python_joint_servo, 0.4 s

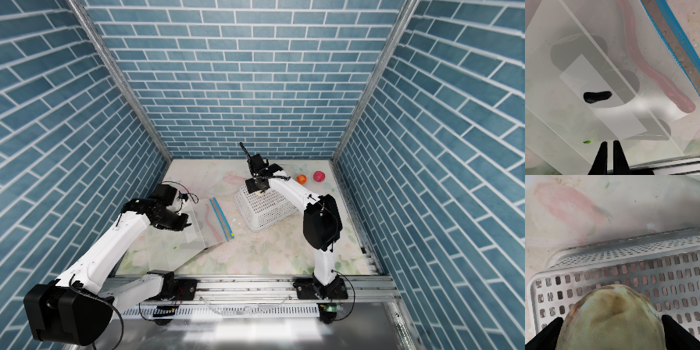R joints 34 115 100 -48 7 12, 422 -46 140, 44 16 -88, 34 -94 0, 85. L joints -4 69 55 -66 3 3, 220 278 127, 18 -6 -98, -14 -99 3, 7. Camera -57 -61 801, 64 -1 -77, -1 -100 1
right.servo_j([0.586, 2.003, 1.747, -0.834, 0.116, 0.209])
right.gripper.move(0.085)
left.servo_j([-0.073, 1.200, 0.960, -1.146, 0.046, 0.054])
left.gripper.move(0.007)

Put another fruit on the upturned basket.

right.servo_j([0.568, 1.866, 1.756, -0.964, 0.122, 0.204])
left.gripper.move(0.006)
